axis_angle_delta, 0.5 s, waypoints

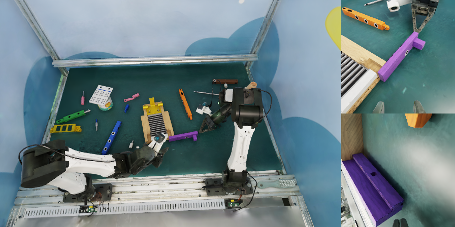R 276 -220 23, -33 71 -63, 28 -56 -78, 0. L 163 -27 105, 62 -62 -48, -71 -70 0, 29. Camera -196 -40 946, 54 -3 -84, -5 -100 0

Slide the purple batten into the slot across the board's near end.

right position: -0.4 0.3 0.2; rotation: 0.13 0.99 0.04 0.7
left position: 0.0 0.0 0.0; rotation: 0.62 0.43 -0.66 0.1; gripper: 2.8
